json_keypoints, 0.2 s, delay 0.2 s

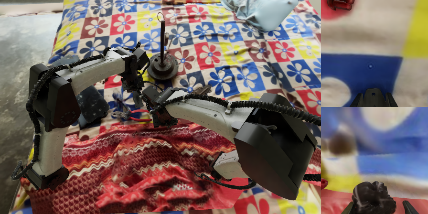R 205 -107 14, -1 -1 -100, 10 -99 1, 54. L 390 41 7, 5 3 -100, 21 -98 -2, 26. Camera 60 -72 577, 37 -3 -93, -4 -100 2
{"right": {"points": [205.4, -105.7, 134.1, 201.1, -69.9, 13.9, 208.4, -143.1, 14.4]}, "left": {"points": [383.9, 36.7, 126.5, 394.7, 18.2, 6.2, 385.0, 63.5, 7.3]}}

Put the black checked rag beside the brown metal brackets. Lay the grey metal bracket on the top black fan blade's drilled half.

{"right": {"points": [205.4, -105.7, 134.2, 201.9, -78.2, 14.0, 207.6, -134.9, 14.3]}, "left": {"points": [386.0, 35.2, 125.5, 396.1, 19.4, 5.4, 387.7, 57.3, 6.0]}}
